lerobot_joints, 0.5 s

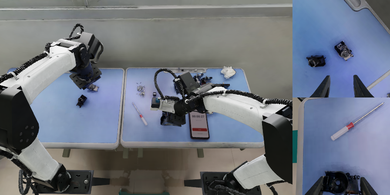R joints 31 98 54 -32 -28 -51, 244 -74 35, -5 52 -85, 99 -6 -9, 56. L joints -15 108 85 -60 -13 -59, 376 247 91, 18 18 -97, 70 -71 0, 37. Camera 2 -1 703, 45 1 -89, 1 -100 0
{"right_j1.pos": 30.6, "right_j2.pos": 97.8, "right_j3.pos": 54.0, "right_j4.pos": -31.5, "right_j5.pos": -28.0, "right_j6.pos": -50.9, "right_grip.pos": 59, "left_j1.pos": -15.0, "left_j2.pos": 108.0, "left_j3.pos": 85.0, "left_j4.pos": -59.9, "left_j5.pos": -12.6, "left_j6.pos": -58.8, "left_grip.pos": 39}

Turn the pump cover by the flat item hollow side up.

{"right_j1.pos": 22.4, "right_j2.pos": 97.4, "right_j3.pos": 38.9, "right_j4.pos": 11.3, "right_j5.pos": -52.2, "right_j6.pos": -42.4, "right_grip.pos": 52, "left_j1.pos": -15.0, "left_j2.pos": 108.0, "left_j3.pos": 85.0, "left_j4.pos": -59.9, "left_j5.pos": -12.6, "left_j6.pos": -58.8, "left_grip.pos": 39}
